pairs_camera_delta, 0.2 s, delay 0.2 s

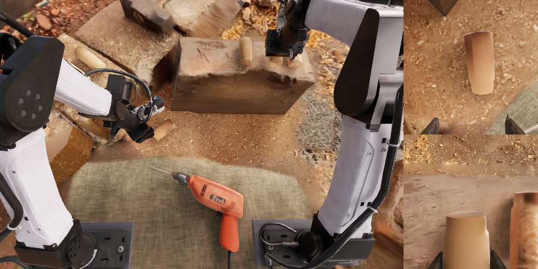R 234 -259 678, 4 -1 100, 100 4 -4, 42. L -192 -22 726, 21 17 96, 63 73 -27, 62. Camera 768, 2 -36 -93

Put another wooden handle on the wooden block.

R: position x=-12 y=-14 z=-10 rotation rx=+2.1 ry=-2.3 rz=-0.6 grip=-18 | L: position x=+9 y=+5 z=+0 rotation rx=-1.0 ry=+1.9 rz=+1.0 grip=-1
